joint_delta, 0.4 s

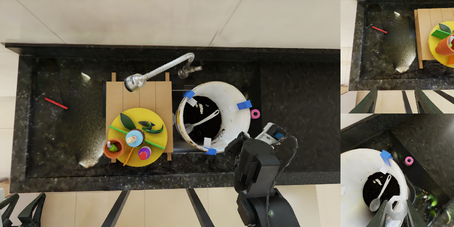R joints 3 97 68 -28 26 32, 424 -280 195, 52 -41 -75, -60 -80 2, 30. L joints 23 68 62 -52 13 20, 289 309 262, 57 -1 -82, -1 -100 0, 60. Camera 459 -10 692, 8 -7 -99, -1 -100 6

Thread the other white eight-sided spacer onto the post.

R580452529454523507470 L500500500500500500499
